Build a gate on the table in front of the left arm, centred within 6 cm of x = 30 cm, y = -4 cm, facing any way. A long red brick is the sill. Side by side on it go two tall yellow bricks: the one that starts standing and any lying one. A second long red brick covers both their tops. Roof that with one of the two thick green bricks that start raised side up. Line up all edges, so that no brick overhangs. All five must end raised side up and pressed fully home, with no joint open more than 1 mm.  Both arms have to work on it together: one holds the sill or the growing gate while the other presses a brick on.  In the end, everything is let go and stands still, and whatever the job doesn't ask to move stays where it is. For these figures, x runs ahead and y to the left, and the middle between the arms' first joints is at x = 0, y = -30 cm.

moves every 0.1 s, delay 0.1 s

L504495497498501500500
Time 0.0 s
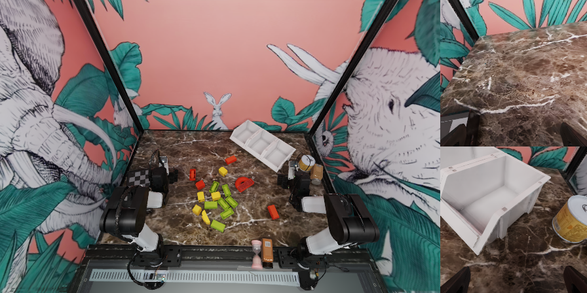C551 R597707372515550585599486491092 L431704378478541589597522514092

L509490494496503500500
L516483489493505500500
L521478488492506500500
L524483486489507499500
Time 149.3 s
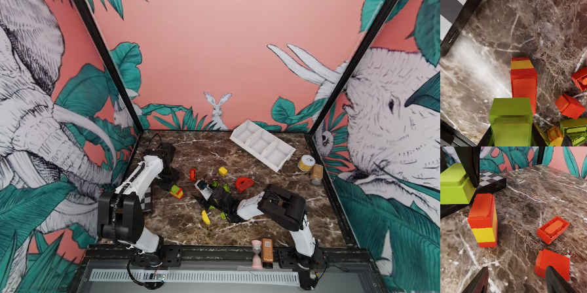C551 R474706347423533555558498582056 L449695346499600500556500583031

R473494490504497508500 L499504516503496501490
R476493492503498507500 L501503512504496501490
R479494496503499506500 L501502508503497501490
R482495497502499505500 L502503505502497501490
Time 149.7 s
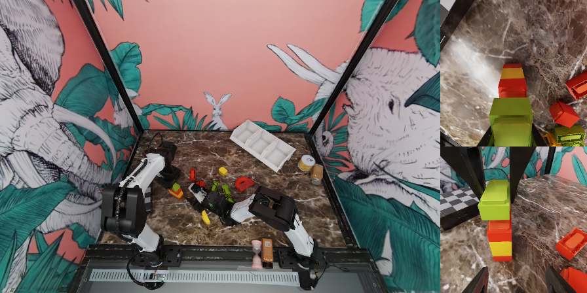C551 R467706344420528553555498584056 L449697350500600502554499584031

R485497498502499504500 L501505502
R487497499502499504500 L501505499
R491498499501499503500 L501504499
R491498499501499503500 L501502499
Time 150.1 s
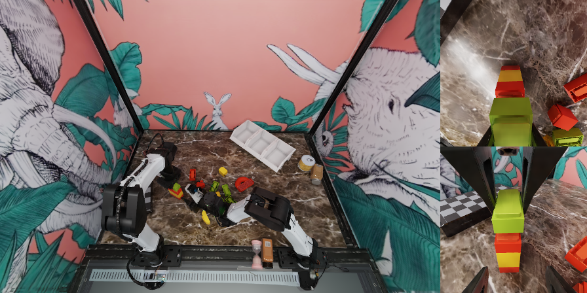C551 R463707344419524553554499584056 L449699350500600502552498585031

R490497498501499503500
R489497498501498503500
R490498497501498502500
R492499497501498502500
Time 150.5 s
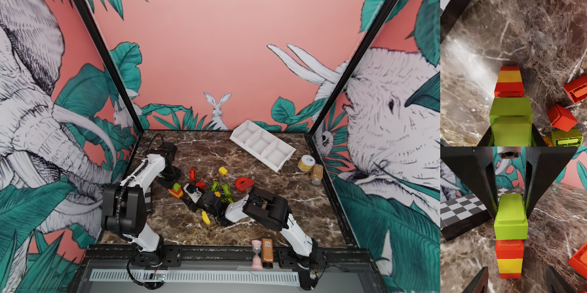C551 R461706345418523553554499584056 L449699350500600503552498585031

R493499497
R495499497
R495499496
R495498496
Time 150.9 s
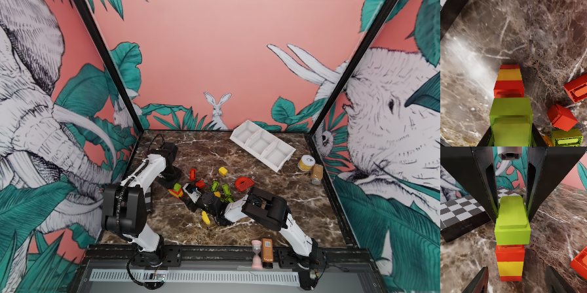C551 R460707345418523553554499584056 L450699350500600502551498586031

R495498497
R496498497
R496499496
R496499496
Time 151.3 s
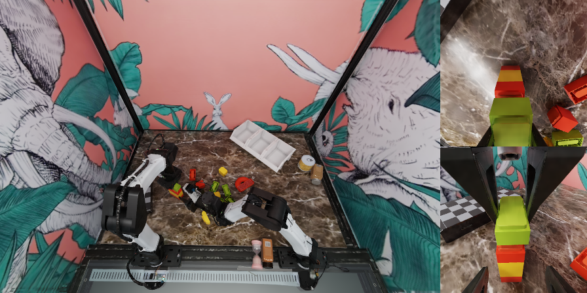C551 R460706345418523553554499584056 L449699350499600502551498586031

R496499496
R496499496
R496499496
R496499496
R496499497
R498499498
hold
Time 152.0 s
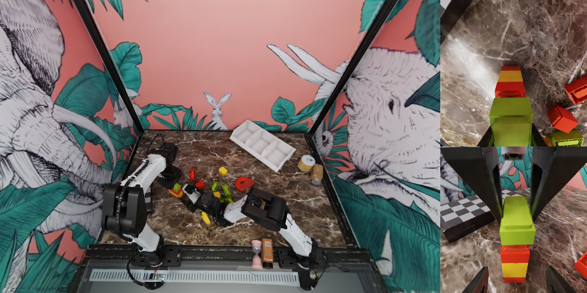C551 R459706344417522552553499585056 L449699350499600502551499586031

hold
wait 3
R497503502
R494505503
R490508504
